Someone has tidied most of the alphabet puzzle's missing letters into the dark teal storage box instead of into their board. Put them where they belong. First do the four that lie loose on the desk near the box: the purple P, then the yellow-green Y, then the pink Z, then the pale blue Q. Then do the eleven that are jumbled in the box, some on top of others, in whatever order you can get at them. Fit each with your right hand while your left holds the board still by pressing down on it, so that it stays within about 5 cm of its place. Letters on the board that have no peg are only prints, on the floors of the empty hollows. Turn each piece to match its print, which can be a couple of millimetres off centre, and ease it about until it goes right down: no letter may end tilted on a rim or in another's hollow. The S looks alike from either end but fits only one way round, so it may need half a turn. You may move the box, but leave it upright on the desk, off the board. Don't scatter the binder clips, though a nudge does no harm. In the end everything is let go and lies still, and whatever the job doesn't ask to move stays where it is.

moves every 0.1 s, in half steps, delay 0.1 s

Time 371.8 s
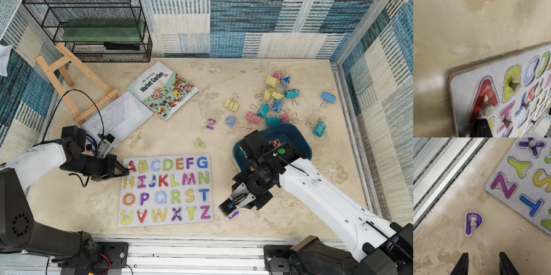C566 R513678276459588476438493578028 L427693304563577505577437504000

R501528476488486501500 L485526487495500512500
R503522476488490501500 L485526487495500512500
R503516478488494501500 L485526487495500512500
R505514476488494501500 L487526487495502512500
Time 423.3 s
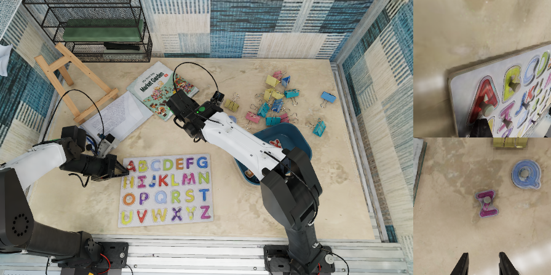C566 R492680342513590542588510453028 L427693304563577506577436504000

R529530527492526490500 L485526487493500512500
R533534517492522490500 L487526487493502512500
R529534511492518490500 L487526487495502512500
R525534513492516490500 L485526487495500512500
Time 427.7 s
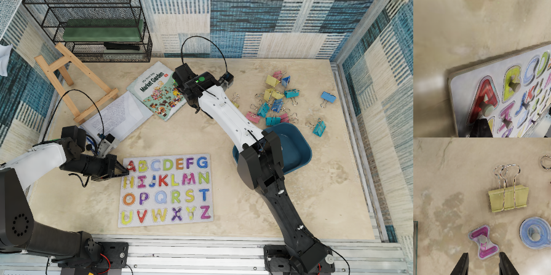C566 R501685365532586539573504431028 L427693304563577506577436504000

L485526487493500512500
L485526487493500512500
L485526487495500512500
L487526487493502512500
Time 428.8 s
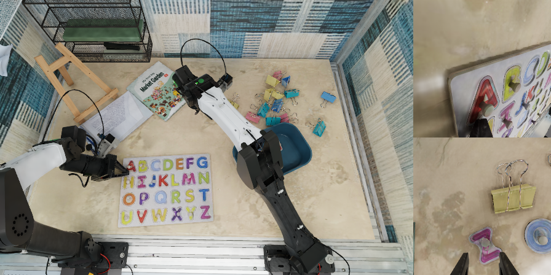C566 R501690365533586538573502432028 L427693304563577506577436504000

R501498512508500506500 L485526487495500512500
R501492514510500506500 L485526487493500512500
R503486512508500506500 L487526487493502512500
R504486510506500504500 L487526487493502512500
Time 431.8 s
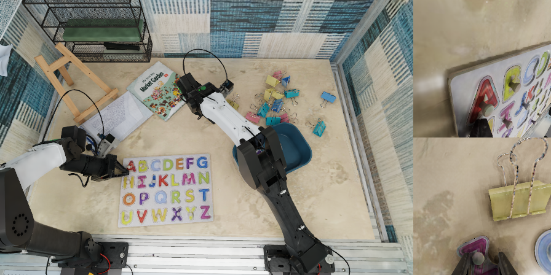C566 R503697367532586540573504432025 L427693304563577506577436504000

R498498504502500502488 L485526487493500512500
R498500502502500500490 L485526487495500512500
R498502502500500500493 L487526487493502512500
R498502502500500500494 L485526487493500512500
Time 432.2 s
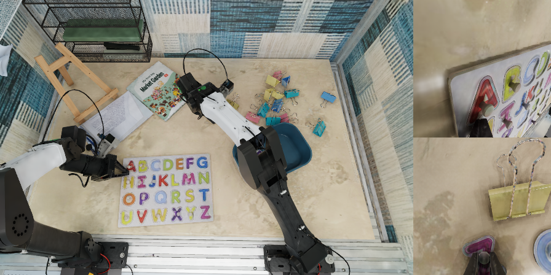C566 R503696367532586540573504432009 L427693304563577506577436504000

R500500502500500500495 L485526487493500512500
R498500502502500500495 L485526487493500512500
R498500502502500500495 L487526487495502512500
R498490500500500500504 L487526487495502512500
R498482498 L485526487493500512500
R496462496 L485526487493500512500
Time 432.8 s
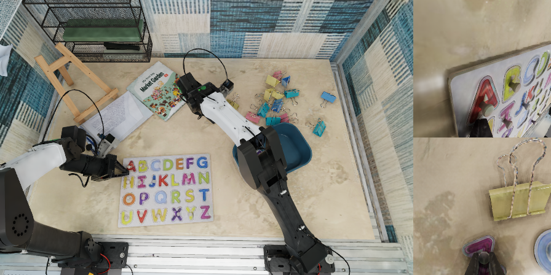C566 R503696367532586541573505432009 L427693304563577506577436504000

R496448492 L485526487493500512500
R500460490 L487526487495502512500
R501478488 L485526487493500512500
R503494486 L485526487493500512500
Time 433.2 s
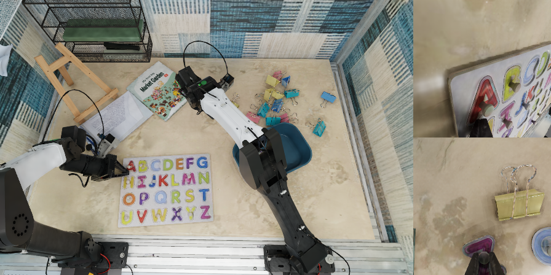C566 R502690368531585542573507432009 L427693304563577506577436504000

R502496490 L485526487493500512500
R500496492 L487526487493502512500
R498494494 L487526487493502512500
R498494496 L485526487495500512500
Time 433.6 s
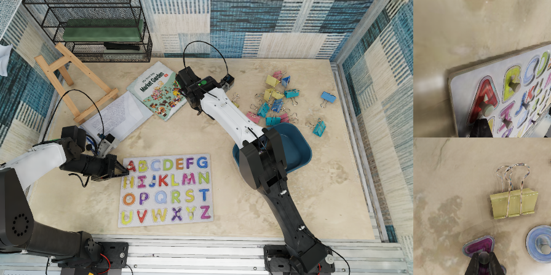C566 R503690367532586540573505432009 L427693304563577506577436504000

R498494498 L485526487495500512500
L485526487493500512500
L487526487493502512500
L487526487493500512500
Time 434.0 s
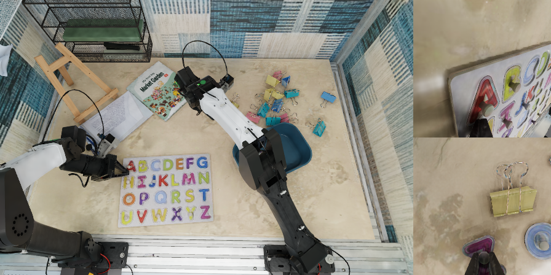C566 R502689366532586540573505432009 L427693304563577506577436504000

L485526487495500512500
L485526487495500512500
R500484498502486500500 L485526487493500512500
R500470492500470502500 L487526487493500512500
R499460482500456502500 L487526487493500512500
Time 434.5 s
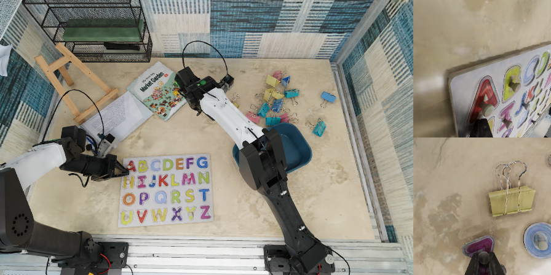C566 R503689365532586540574503433009 L427693304563577506577436504000

R489452484502446506500 L485526487493500512500
R483460483504442508500 L485526487493500512500
R479476479502440506500 L485526487493500512500
R479492471500438504500 L487526487493502512500
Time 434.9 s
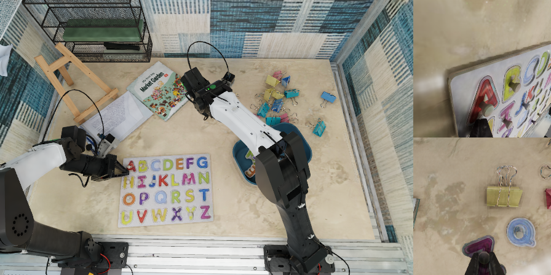C566 R503681360521586545588504452009 L427693304563577506577436504000

R477498469500438504500 L485526487493500512500
R478498467500438506500 L485526487493500512500
R477496469502438506500 L485526487493500512500
R476494467502438506500 L487526487493500512500
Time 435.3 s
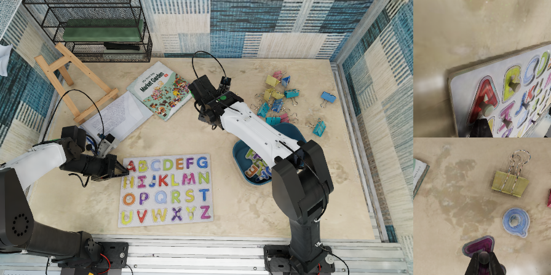C566 R502680352508588547597503477008 L427693304563577506577436504000

R476498467502438506500 L487526487493500512500
R478502465502438506500 L485526487493500512500
R480504463502438506500 L485526487493500512500
R482504463500438506500 L485526487493500512500
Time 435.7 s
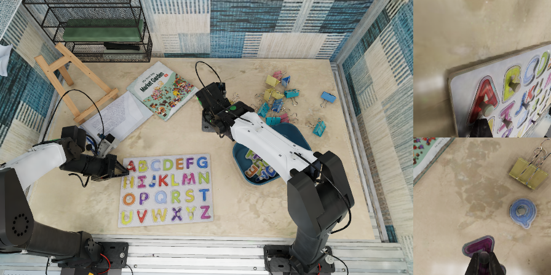C566 R500678345494588546600505504008 L427693304563577506577436504000

R482502463500438506500 L485526487495500512500
R482502461502438506500 L485526487493500512500
R482506457500436506500 L487526487493502512500
R482506455500436506500 L485526487493500512500
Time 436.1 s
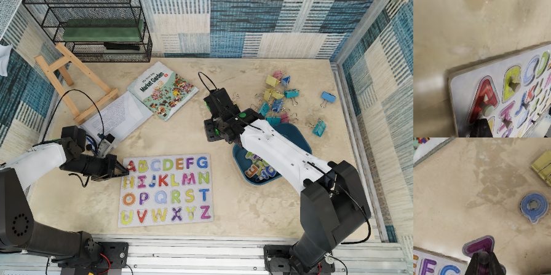C566 R499678338481589542595505530008 L427693304563577506577436504000

R482506455500436506500 L485526487495500512500
R482508453500436506500 L485526487495500512500
R484508449500436506500 L487526487493502512500
R484508447498436506500 L487526487493502512500
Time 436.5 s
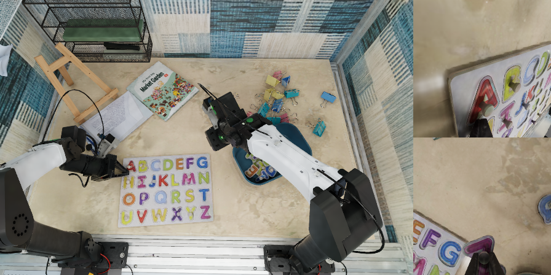C566 R497678331470589535583506555008 L427693304563577506577436504000

R487510443496436504500 L485526487493500512500
R489510440494436504500 L485526487495500512500
R491512436494436502500 L485526487493500512500
R491514434494436502500 L487526487493500512500
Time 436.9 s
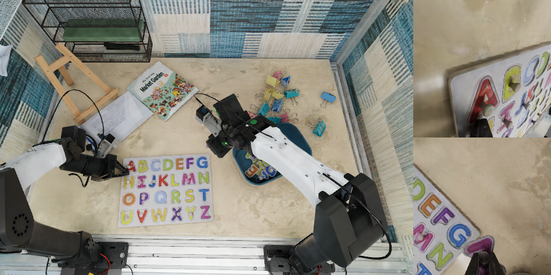C566 R495677324462589525565506576008 L427693304563577506577436504000

R491514432494436502500 L485526487493500512500
R491514430492436504500 L485526487495500512500
R491512428492436504500 L485526487495500512500
R491510430492436504500 L485526487493500512500
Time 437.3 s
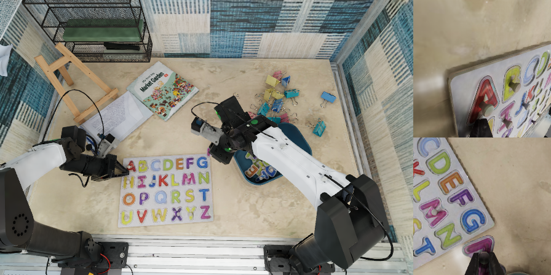C566 R495678316458590513542506590008 L427693304563577506577436504000

R489508430492436504500 L487526487493500512500
R487504431492436504500 L487526487493502512500
R483502431492436506500 L485526487493500512500
R483504433492436506500 L485526487493500512500
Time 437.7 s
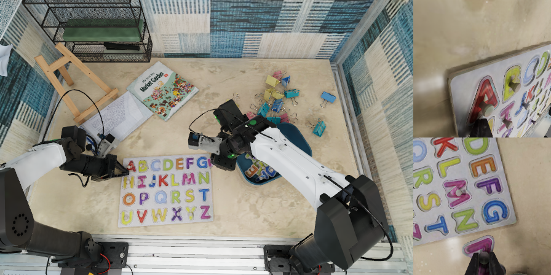C566 R495678308458591501516507598008 L427693304563577506577436504000

R485508433490438504500 L485526487493500512500
R487512431490438504500 L485526487495500512500
R487514431488438503500 L485526487493500512500
R489518430486438503500 L487526487493502512500
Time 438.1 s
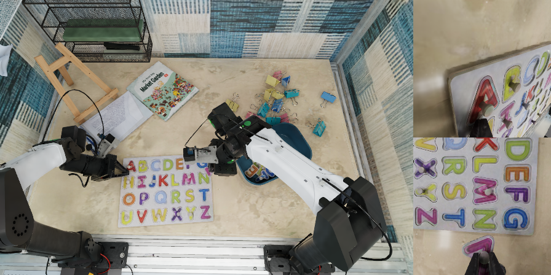C566 R493676300459591491488505599008 L427693304563577506577436504000

R489518430486438501500 L487526487493502512500
R491518430484440501500 L485526487495500512500
R493518428484440501500 L485526487493500512500
R495520430484440499500 L485526487493500512500
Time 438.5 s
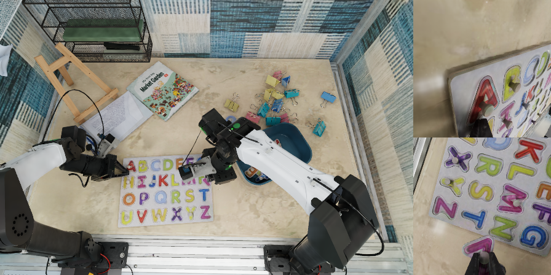C566 R492676292465592480461505592008 L427693304563577506577436504000

R497522430484442499500 L487526487493502512500
R497524430486442499500 L485526487495500512500
R499526432486442497500 L485526487495500512500
R501532434488442495500 L485526487493500512500
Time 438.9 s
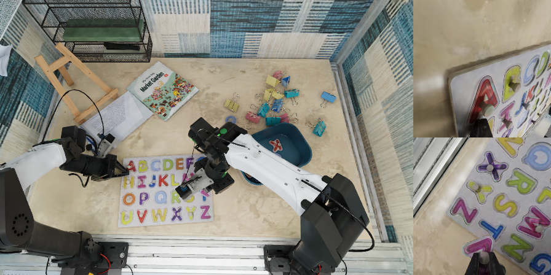C566 R490677283473591470437506577008 L427693304563577506577436504000

R503536440488442495500 L487526487493502512500
R507544444488444493500 L487526487495502512500
R510548450490444492500 L485526487493500512500
R510540463490460492500 L485526487493500512500
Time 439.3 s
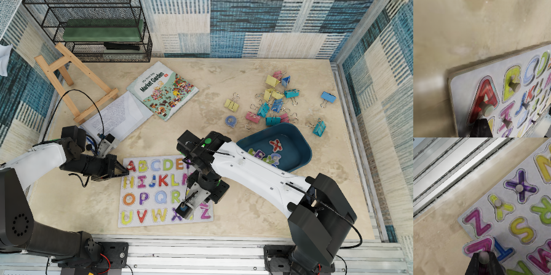C566 R489681275483592464418507557008 L427693304563577506577436504000

R511540471490468494500 L485526487493500512500
R513542479488476495500 L485526487495500512500
R513546479488478493500 L485526487495500512500
R511546479488480493500 L487526487493500512500
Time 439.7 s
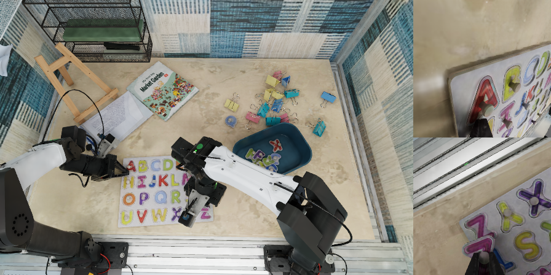C566 R490684273489592463411507544008 L427693304563577506577436504000

R509544480488482493500 L487526487493502512500
R509542482490484494500 L485526487493502512500
R511542481490490494500 L485526487493500512500
R511542481488492495500 L485526487495500512500
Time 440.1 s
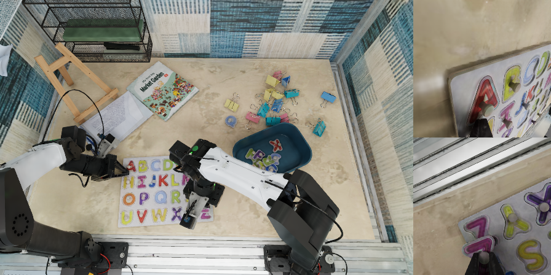C566 R490687273492592462408508538008 L427693304563577506577436504000

R513540481488494493500 L485526487495500512500
R513536479488496493500 L485526487493500512500
R515532479488496493500 L487526487493502512500
R515528477486496493500 L487526487493502512500
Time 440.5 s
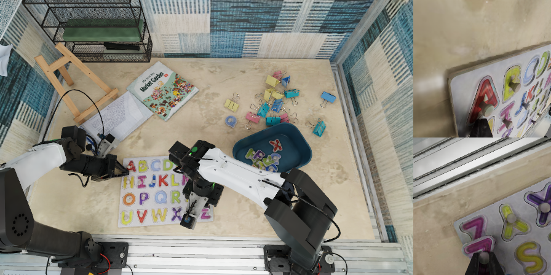C566 R489689273492592463407507537008 L427693304563577506577436504000

R515526477486496493500 L485526487493500512500
R515526477486496493500 L485526487493500512500
R513522479488498493500 L485526487495500512500
R507512484490500496500 L485526487493500512500
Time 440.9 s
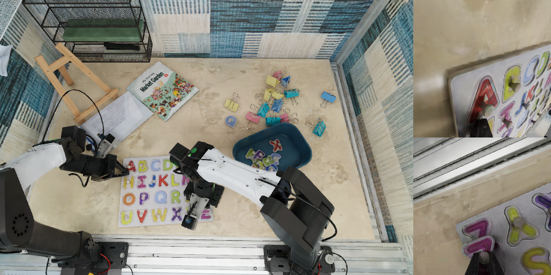C566 R491692272495592460407510535008 L427693304563577506577436504000

R502502490494500500500 L485526487493500512500
R500498492 L487526487493502512500
R500498496 L487526487493500512500
L485526487495500512500
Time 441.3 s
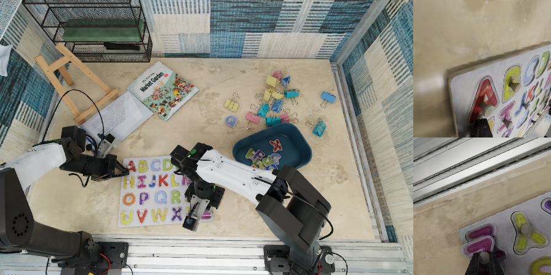C566 R491693271496591458407512535008 L427693304563577506577436504000

L485526487493500512500
L485526487493500512500
L487526487493502512500
R504500494500498500500 L485526487493500512500
R503504488500498502500 L485526487493500512500
R504502490 L485526487493500512500
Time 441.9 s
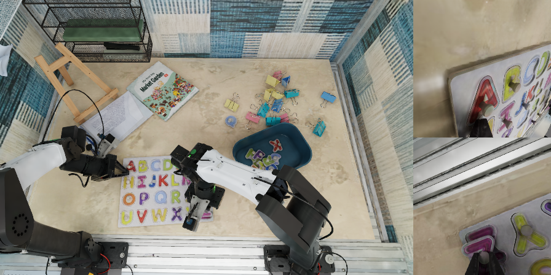C566 R491693270496590457407512534008 L427693304563577506577436504000

R498498496500498506500 L485526487495500512500
R490494506504498508500 L487526487493502512500
R490492506504500508500 L487526487493500512500
R490494508504500508500 L485526487493500512500
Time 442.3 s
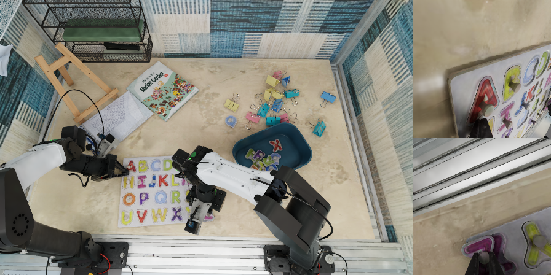C566 R493694268498589455407514533008 L427693304563577506577436504000

R490492508504500508500 L485526487495500512500
R492492506504500506500 L485526487493500512500
R494492506504500504500 L485526487493500512500
R496494504 L487526487493500512500
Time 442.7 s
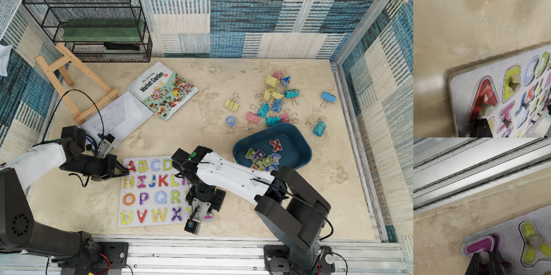C566 R492694268496590456406512533008 L427693304563577506577436504000

R498496504 L487526487495502512500
L485526487493500512500
L485526487493500512500
L485526487493500512500
L487526487493502512500
R500502502502500502500 L487526487493502512500
R500504502 L485526487495500512500
R500506502 L485526487495500512500
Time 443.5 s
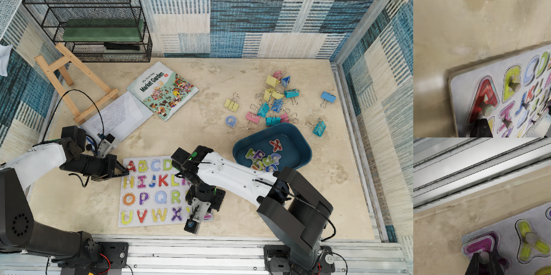C566 R491693269495590457406510533008 L427693304563577506577436504000

R502508500 L485526487493500512500
R502512500 L487526487493500512500
R502514498 L485526487493500512500
R502512498 L485526487493500512500
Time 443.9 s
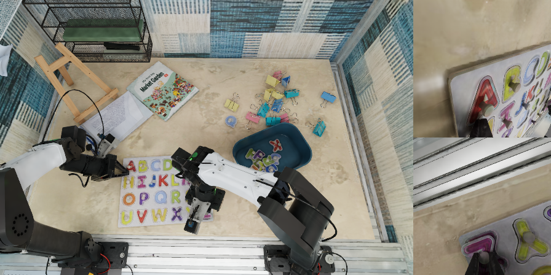C566 R491694269493590458406509533008 L427693304563577506577436504000

R504510498 L485526487493500512500
R504510498 L487526487493502512500
R506508498 L487526487493500512500
R506508498 L485526487495500512500
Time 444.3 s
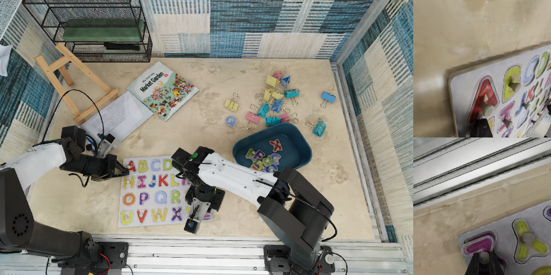C566 R491694269493590458406508533008 L427693304563577506577436504000

R504506498 L485526487493500512500
R502506500 L485526487493500512500
R502504500 L485526487493500512500
R502504500 L485526487495500512500
R502504500 L487526487493500512500
R502504500 L487526487493502512500
R502504500 L485526487493502512500
R502504500 L485526487493500512500
L485526487495500512500
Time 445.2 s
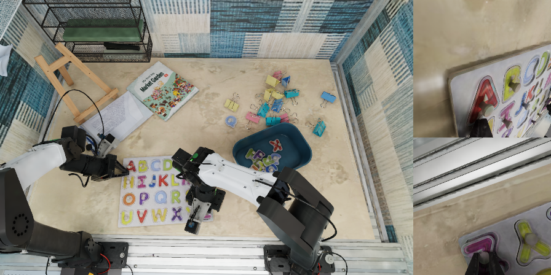C566 R491694269494590458406509533008 L427693304563577506577436504000

L485526487495500512500
L485526487493500512500
L487526487493500512500
R496502496502498502500 L487526487493500512500
R492504492 L485526487493500512500
R494504494 L485526487493500512500
R492504494 L485526487495500512500
R492502494 L487526487493502512500
R492502494502500504500 L485526487493500512500
R492502496 L485526487493500512500
R492504496 L485526487495500512500
R492504496 L487526487493502512500
R492502496 L487526487493502512500
R492502496 L485526487495500512500
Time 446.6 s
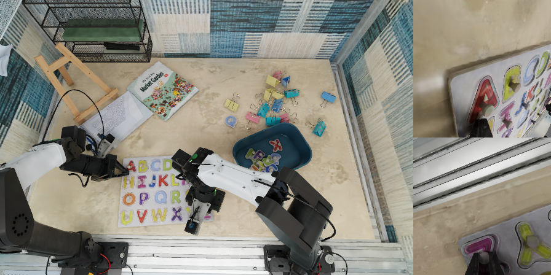C566 R491695269494590457406509533008 L427693304563577506577436504000

R492502496 L485526487495500512500
R494502498 L485526487493500512500
R494502498 L485526487493500512500
R494502498 L487526487493500512500
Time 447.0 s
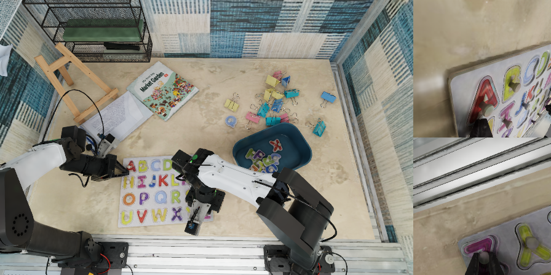C566 R491695268493590458406508532008 L427693304563577506577436504000

R494502498 L487526487493500512500
R494502498 L485526487493502512500
R494502498 L485526487495500512500
R494502498 L485526487493500512500
R494502498 L487526487493502512500
R494502498 L485526487493502512500
R494502504502504500500 L485526487495500512500
R496500510504506498500 L485526487495500512500
R496500510504506498500 L487526487493500512500
R494500510504498504500 L485526487493500512500
R494502508504488508500 L485526487493500512500
R490502506502496504500 L485526487493500512500
R488500503502508500500 L487526487493500512500
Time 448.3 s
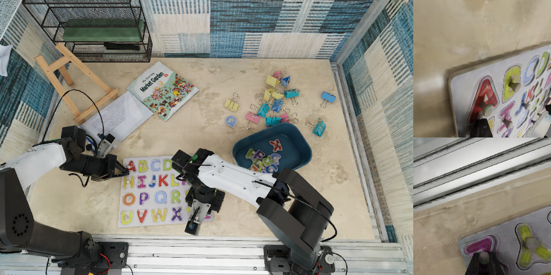C566 R491695268493590458405508532008 L427693304563577506577436504000

R486500501500506502500 L487526487493500512500
R484500499500500506500 L485526487493500512500
R486500499500498506500 L485526487493500512500
R486500499500498506500 L485526487495500512500
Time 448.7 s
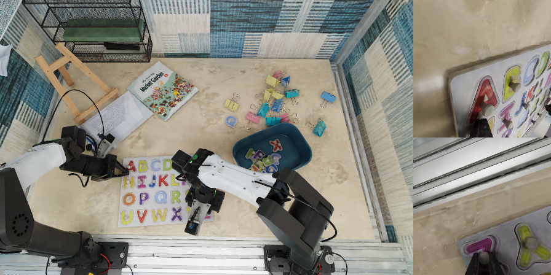C566 R491695268493590458406508532008 L427693304563577506577436504000

R486500499500498506500 L485526487495500512500
R486500499500498506500 L485526487493500512500
R486500499500498506500 L487526487493500512500
R486500499500498506500 L485526487495502512500
R486500499500498506500 L485526487493500512500
R486500499500498506500 L485526487493500512500
R486500499500498506500 L487526487493500512500
R486500499500498506500 L487526487493502512500
R486500499500498506500 L485526487493500512500
R486500499500498506500 L485526487493500512500
R486500499500498506500 L485526487493500512500
R494496500502498504500 L487526487493500512500
R500492502 L485526487493500512500
R504490502504498504500 L485526487493500512500
R502486502 L485526487493500512500
R502480502 L487526487493500512500
R502480506 L487526487493500512500
R502476510500498504500 L485526487493500512500
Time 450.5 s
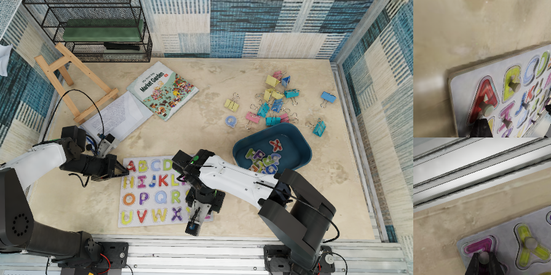C566 R491695268492591459405506532008 L427693304563577506577436504000

R502482510 L485526487493500512500
R502486508 L485526487493500512500
R502484506 L485526487493500512500
R502484506 L485526487493500512500
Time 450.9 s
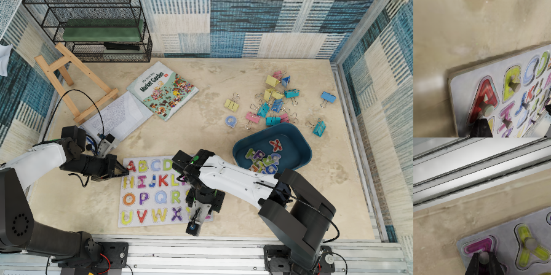C566 R491695268492591459405506531008 L427693304563577506577436504000

R502484506 L487526487493500512500
R502484506 L485526487493500512500
R502484506 L485526487493500512500
R502486504 L485526487493500512500
R500486504 L487526487493500512500
